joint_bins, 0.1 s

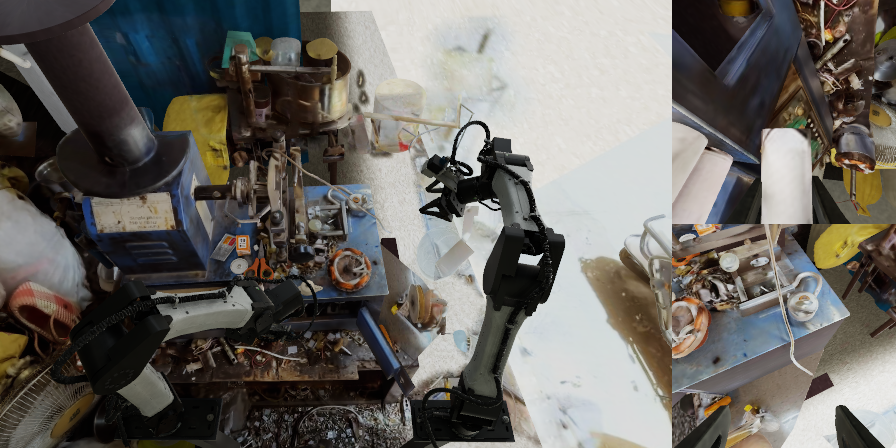R joints -10 123 112 -67 -49 -74, 469 -264 164, 26 71 -65, 94 -35 -1, 68. L joints -51 95 47 -47 -32 54, 218 186 23, 37 39 -84, -91 33 -25, 30. Camera -142 -29 933, 57 -1 -82, 0 -100 2

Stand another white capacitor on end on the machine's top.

128 128 128 128 128 128 183 121 138 143 116 122 128 52
